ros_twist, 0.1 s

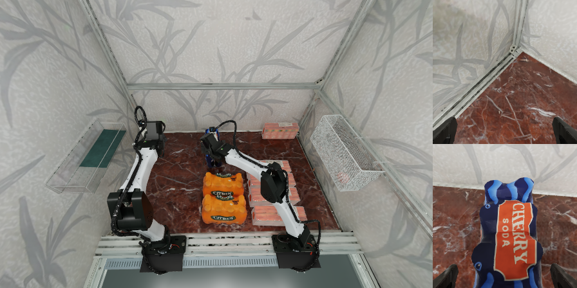R 484 77 174, 81 9 -58, 12 -99 0, 91. L 434 401 271, 64 52 -57, 64 -77 3, 92. Camera -116 57 901, 64 0 -77, -1 -100 -1

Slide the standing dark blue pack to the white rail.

right_twist: {linear: {x: 0.003, y: 0.001, z: -0.013}, angular: {x: 0.03, y: 0.00, z: -0.01}}
right_gripper: {position: 0.091}
left_twist: {linear: {x: 0.000, y: 0.000, z: 0.000}, angular: {x: 0.00, y: 0.00, z: 0.00}}
left_gripper: {position: 0.092}
